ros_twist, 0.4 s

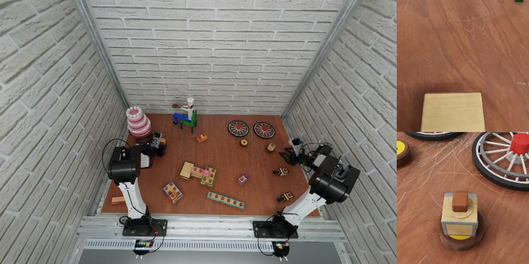R 387 -440 77, 71 49 -50, 57 -82 0, 49. L 463 298 13, 81 -26 -52, -30 -95 0, 53. Camera -115 67 889, 62 0 -79, 1 -100 1

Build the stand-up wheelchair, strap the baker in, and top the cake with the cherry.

right_twist: {linear: {x: 0.000, y: 0.000, z: 0.000}, angular: {x: 0.00, y: 0.00, z: 0.00}}
right_gripper: {position: 0.050}
left_twist: {linear: {x: 0.001, y: 0.000, z: 0.000}, angular: {x: -0.01, y: 0.01, z: 0.01}}
left_gripper: {position: 0.053}
